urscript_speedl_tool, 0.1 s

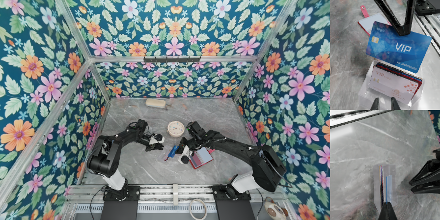R 69 777 300, -72 68 -14, -65 -59 47, 1. L -27 808 343, 84 51 -17, -18 -2 -98, 16. Camera 911, 0 78 62, 100 0 0

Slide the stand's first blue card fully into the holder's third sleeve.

speedl(in_tool([-0.021, -0.025, -0.025, -0.52, -0.01, -0.32]), a=5) # right
rq_move(255) # right
speedl(in_tool([0.034, -0.022, -0.035, -0.22, -0.11, 0.17]), a=5) # left
rq_move(162) # left
